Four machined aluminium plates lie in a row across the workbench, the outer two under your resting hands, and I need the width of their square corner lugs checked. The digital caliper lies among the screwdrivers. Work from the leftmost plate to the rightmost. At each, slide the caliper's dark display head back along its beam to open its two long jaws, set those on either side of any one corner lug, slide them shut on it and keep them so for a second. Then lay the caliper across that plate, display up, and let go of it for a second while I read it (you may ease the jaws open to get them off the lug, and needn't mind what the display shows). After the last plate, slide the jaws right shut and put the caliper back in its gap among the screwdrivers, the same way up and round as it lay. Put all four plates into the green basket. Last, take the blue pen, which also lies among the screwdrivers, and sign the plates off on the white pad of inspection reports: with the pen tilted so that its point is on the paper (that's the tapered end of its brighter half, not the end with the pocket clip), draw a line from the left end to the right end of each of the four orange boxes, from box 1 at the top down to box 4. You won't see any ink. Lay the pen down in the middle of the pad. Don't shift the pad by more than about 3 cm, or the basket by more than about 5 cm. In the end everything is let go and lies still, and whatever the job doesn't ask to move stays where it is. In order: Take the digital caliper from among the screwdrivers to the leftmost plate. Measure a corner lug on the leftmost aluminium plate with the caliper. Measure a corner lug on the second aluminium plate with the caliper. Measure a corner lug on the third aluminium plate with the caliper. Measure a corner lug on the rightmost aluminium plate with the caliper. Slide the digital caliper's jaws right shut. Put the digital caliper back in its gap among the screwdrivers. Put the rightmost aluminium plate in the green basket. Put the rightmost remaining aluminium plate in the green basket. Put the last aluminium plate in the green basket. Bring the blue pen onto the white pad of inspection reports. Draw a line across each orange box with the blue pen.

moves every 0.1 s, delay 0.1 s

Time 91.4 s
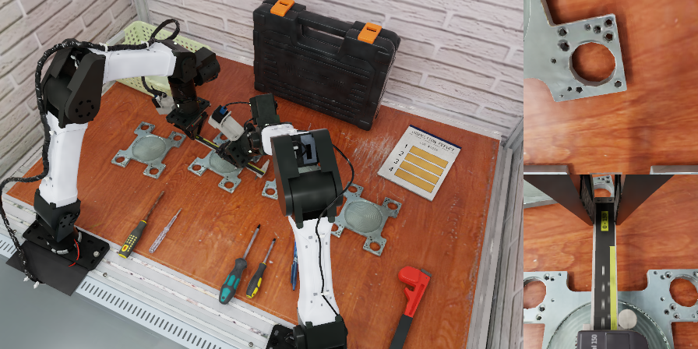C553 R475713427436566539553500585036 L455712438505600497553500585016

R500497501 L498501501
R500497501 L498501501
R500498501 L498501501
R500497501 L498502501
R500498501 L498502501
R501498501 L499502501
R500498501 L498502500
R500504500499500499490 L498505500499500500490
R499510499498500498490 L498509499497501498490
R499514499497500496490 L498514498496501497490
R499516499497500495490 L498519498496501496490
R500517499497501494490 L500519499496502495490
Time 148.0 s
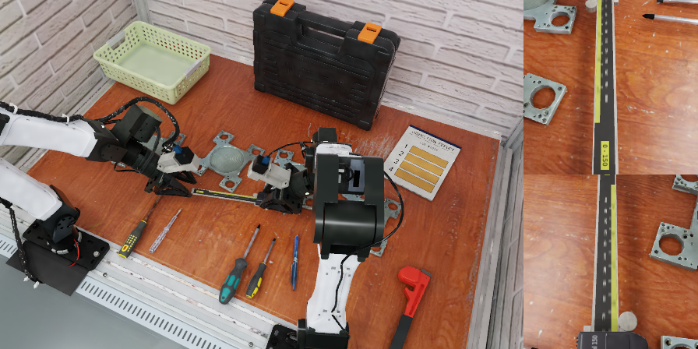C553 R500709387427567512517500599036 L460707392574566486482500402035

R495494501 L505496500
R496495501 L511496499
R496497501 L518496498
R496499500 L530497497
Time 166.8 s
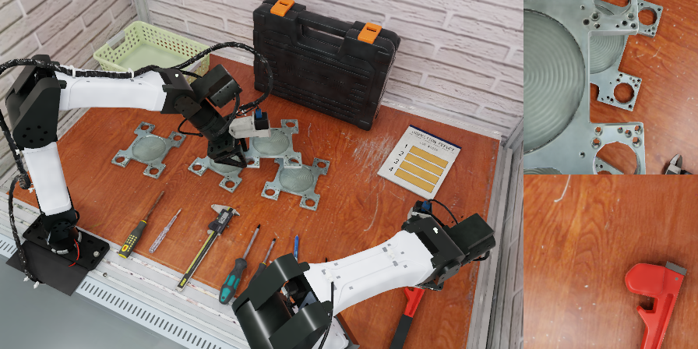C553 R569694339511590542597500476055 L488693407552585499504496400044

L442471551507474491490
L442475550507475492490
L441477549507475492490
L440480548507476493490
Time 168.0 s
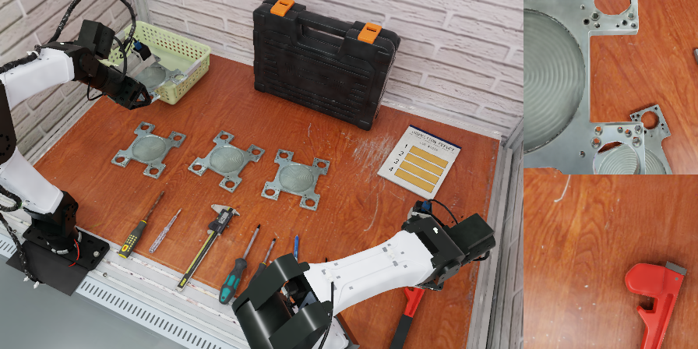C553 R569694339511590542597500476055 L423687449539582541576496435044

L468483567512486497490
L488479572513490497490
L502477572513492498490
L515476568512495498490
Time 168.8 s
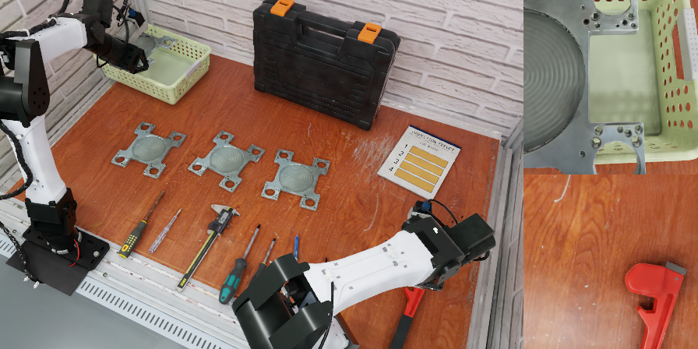C553 R569694339511590542597500476055 L418688484533580550586497448044

L512501531500497504490
L505511518496497506490
L501517510494497507490
L499519506492497508490
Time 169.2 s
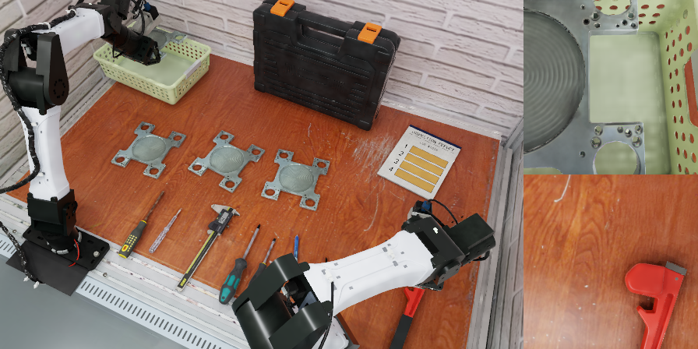C553 R569694339511590542597500476055 L423692493530583546586498448044

L500518505493497508490
L500516506493498508490
L500516505494498508490
L500515505494498507490
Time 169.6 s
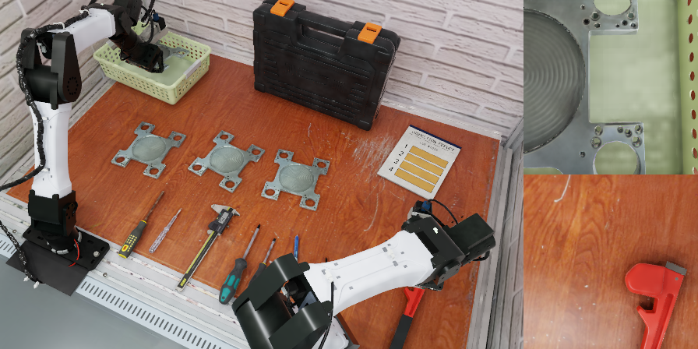C553 R569694339511590542597500476055 L423701494524590535586497449044

L499516504494498507490
L499511503495498507490
L499507503497498506490
L499500502500499504490
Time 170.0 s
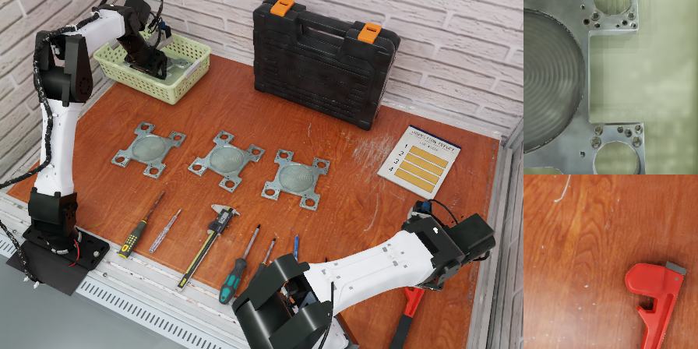C553 R569694339511590542597500476055 L423708495519594527586497450044

L499496501501499503490
L498496501501499502490
L498496501501499502490
L499497501501499502490
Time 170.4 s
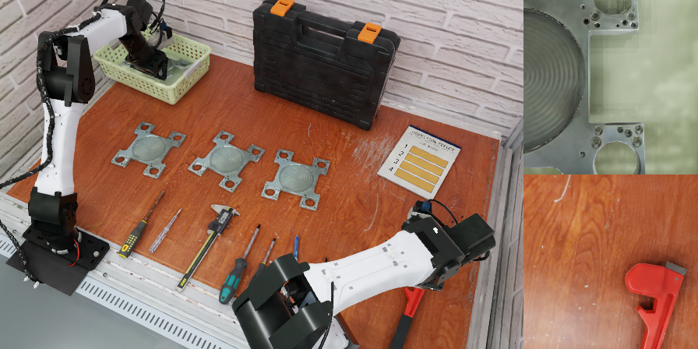C553 R569694339511590542597500476055 L423708495518595526586498450044

L499497502502499502490
L499497502
L500497502
L500497502
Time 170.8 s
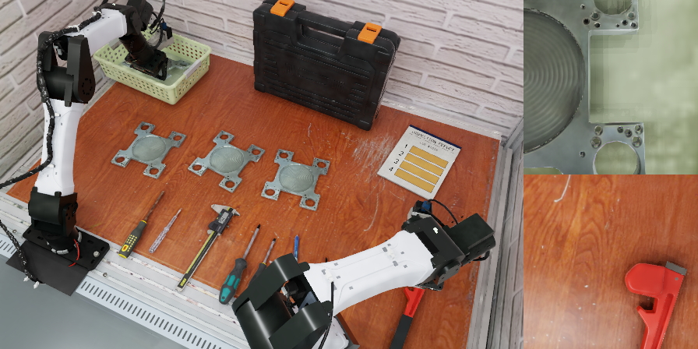C553 R569694339511590542597500476055 L423708495517595526586498450044

L501497502
L501497502
L500497502
L500497502
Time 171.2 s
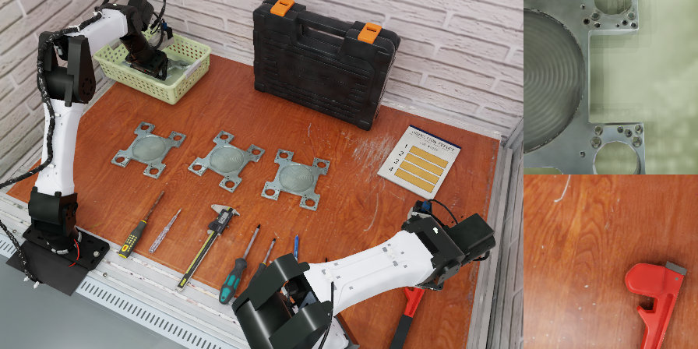C553 R569694339511590542597500476055 L423708495516595526586499450044

L500497502501499500522
L500497502501500500522
L500498501501500500520
L500499498
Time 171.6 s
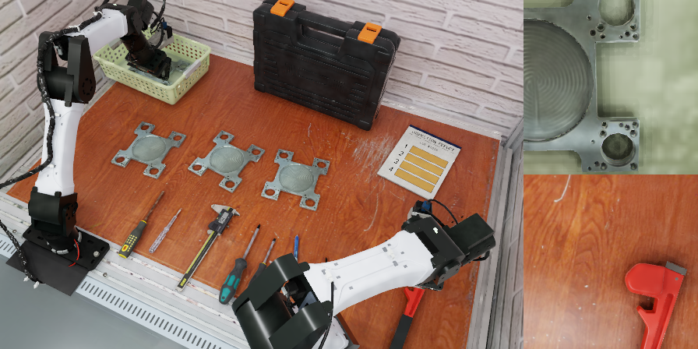C553 R569694339511590542597500476055 L423708496515595528587501450064

L500499496
L500500495
L500500495
L500500495
L500492495
L500483496500500499500
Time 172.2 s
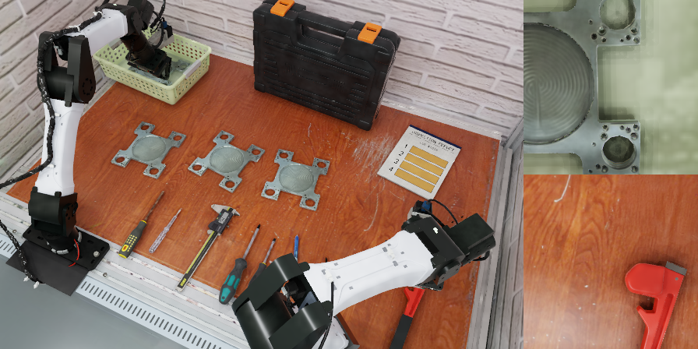C553 R569694339511590542597500476055 L423708496515595528587501450065

L500461497503500498500
L500440499505500496500
L498436487506500496500
L495444473505500496500
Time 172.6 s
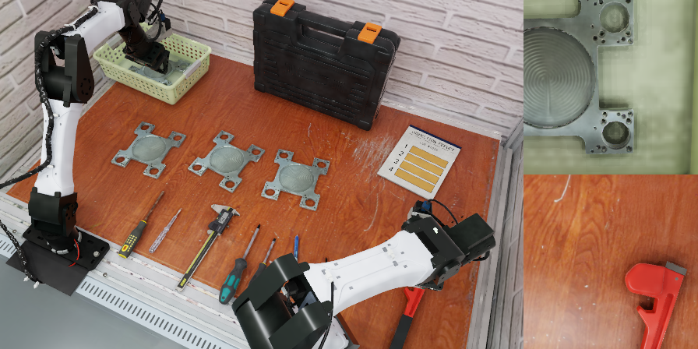C553 R569694339511590542597500476055 L423698495516594531587501450065

L493469454
L492490448
L504506443498506499500
L516511442499511498500
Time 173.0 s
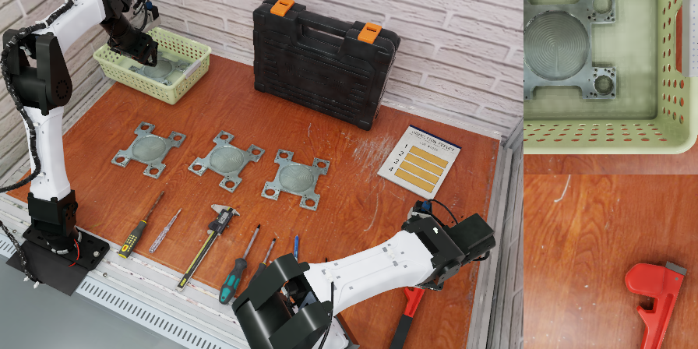C553 R569694339511590542597500476055 L420685480517593533587502450065

L540511444501520498500
L556510448503527497500
L566512452504531497500
L567516452502533497500
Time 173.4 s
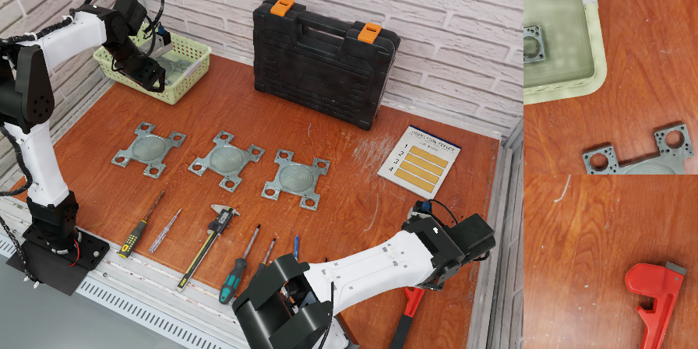C553 R569694339511590542597500476055 L432689460523594527576500435065

L566516452502533498500
L566516452502533498500
L566515450502533497500
L565515449501533497500
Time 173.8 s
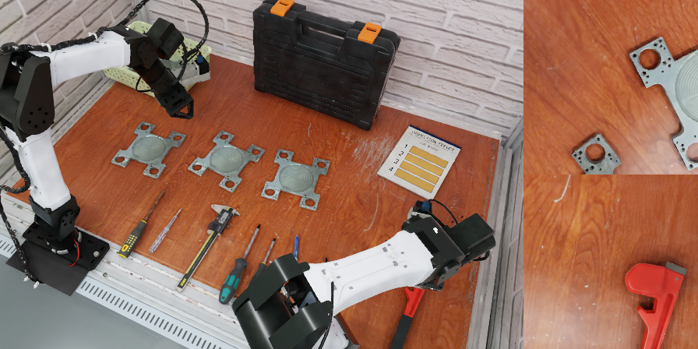C553 R569694339511590542597500476055 L454693442531593518549500413065

L564517449500532498500
L565521448499532499500
L566526448499533500500
L567524449499533500500
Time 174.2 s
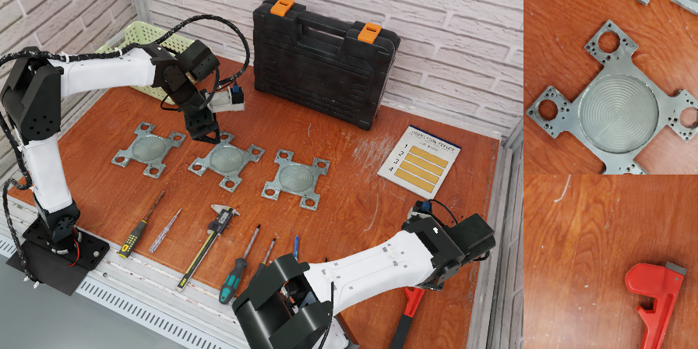C553 R569694339511590542597500476055 L474696424537593507517501401065

L567522450499532499500
L566522450499532499500
L550534461499526500500
L533546470498520501500
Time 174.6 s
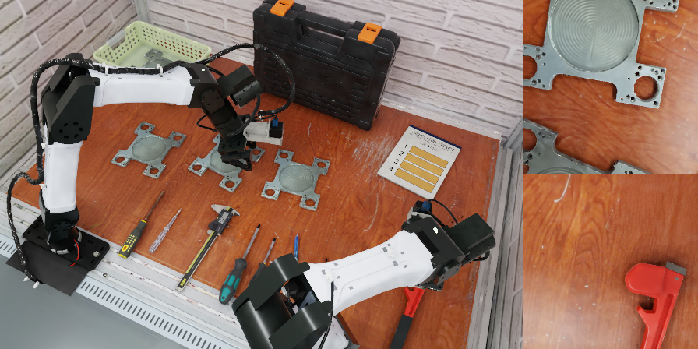C553 R569694339511590542597500476055 L496700408538592496484502401065

L514552485498512502500
L507551496498507501500
L504544499498504500500
L505538498498503500500
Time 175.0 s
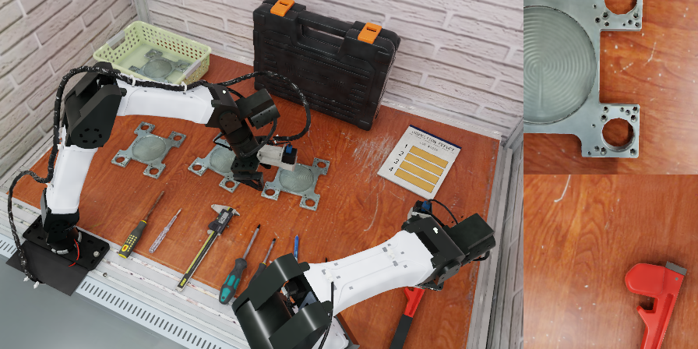C553 R569694339511590542597500476055 L502711402536593491472502404065

L505528499498503500500
L503522498498503500500
L500520498497502501500
L499520497497502502500
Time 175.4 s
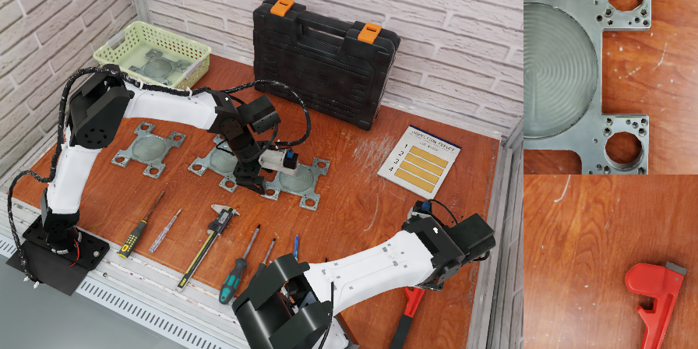C553 R569694339511590542597500476055 L503714403538592492472503404065

L498520496497502503500
L497520496497502503500
L497518497497502503500
L498511498
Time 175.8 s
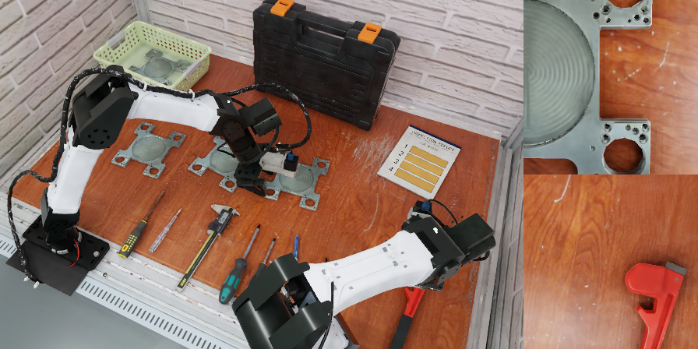C553 R569694339511590542597500476055 L503717402537593490471502404065

L499504499
hold
hold
hold
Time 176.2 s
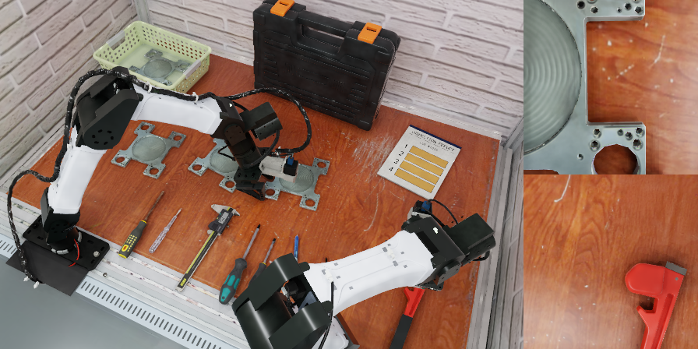C553 R569694339511590542597500476055 L503719401536593488469500405065

hold
L500499501500500500460
L500499501500500500460
L500499500500500500460
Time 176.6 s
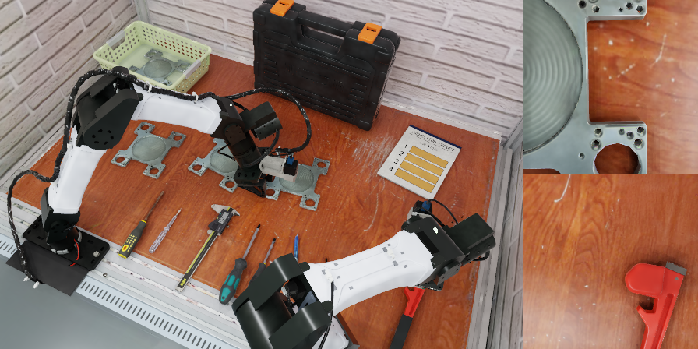C553 R569694339511590542597500476055 L503719402536593488469500405045

L500499500500500500460
L500499500500500500460
L500499500500500500460
hold
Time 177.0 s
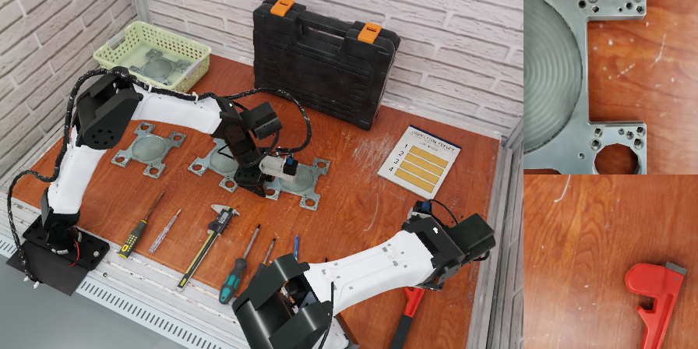C553 R569694339511590542597500476055 L503719402536593488469500405044

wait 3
L500491500
L500483500
L498464501
L497445502500498499490
L483433513501492497490
L471424524502486494490
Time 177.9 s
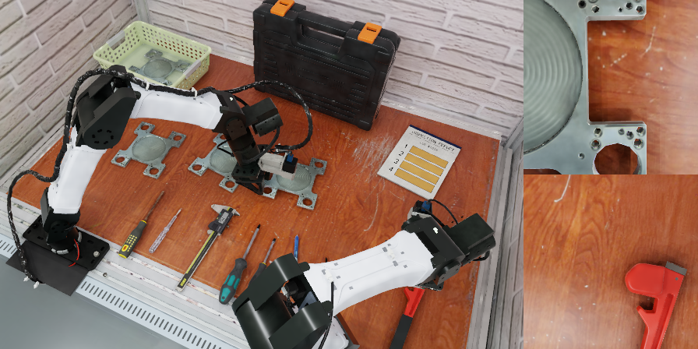C553 R569694339511590542597500476055 L501715401531594486470496405044

L454427537503478492490
L442440544503472492490
L435456545502470494490
L435465545502469495490
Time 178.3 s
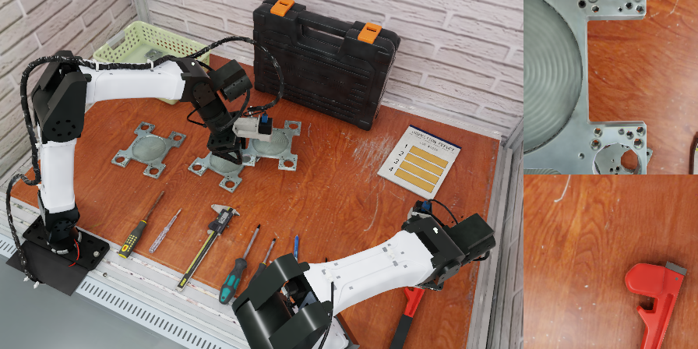C553 R569694339511590542597500476055 L485697412537593494490498400044

L437467546503470494490
L438466547505470494490
L438467547506470494490
L438470547506470494490
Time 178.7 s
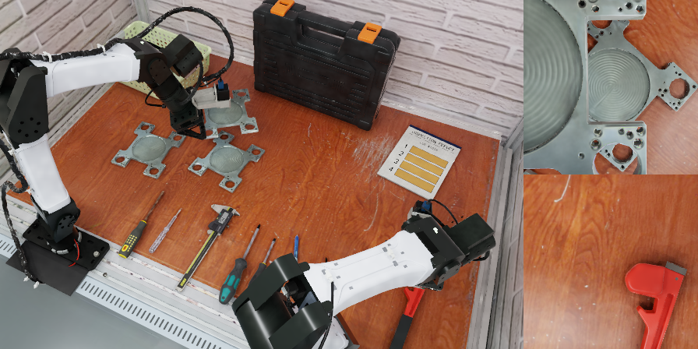C553 R569694339511590542597500476055 L462691427538592506523496403044

L437476546506471495490
L436479546507471495490
L437483545507472495490
L439484545508472496490
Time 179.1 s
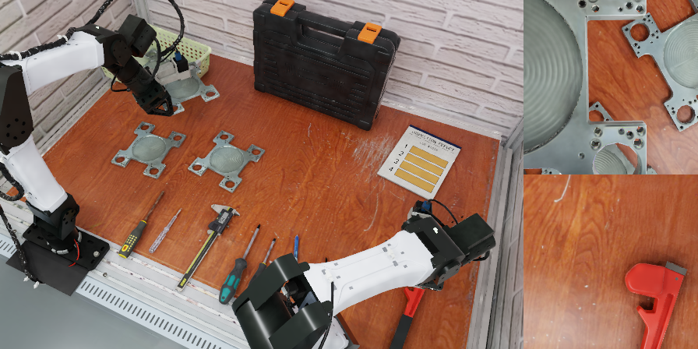C553 R569694339511590542597500476055 L439688441536591519553497415044

L443483550509473496490
L447482555510474496490
L459482565511476496490
L470482576511478497490
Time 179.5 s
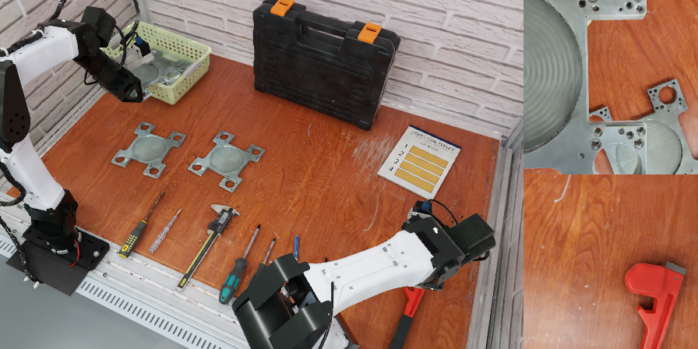C553 R569694339511590542597500476055 L418688452530591528576496435044

L491482578512484498490
L505481575512488499490
L517480568511492499490
L523480563510495499490
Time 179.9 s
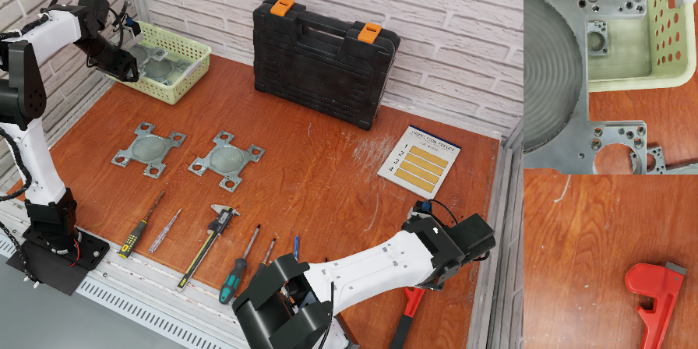C553 R569694339511590542597500476055 L413688472526590534585496447044

L526483555508497500490
L526487547506497501490
L518498536503497503490
L512508527500497504490
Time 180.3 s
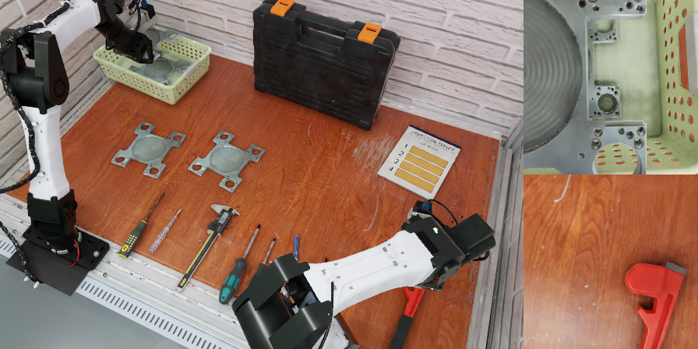C553 R569694339511590542597500476055 L421687489526589537585497448044

L505519517497497506490
L502525512495497507490
L500526509495497507490
L501524508495497507490
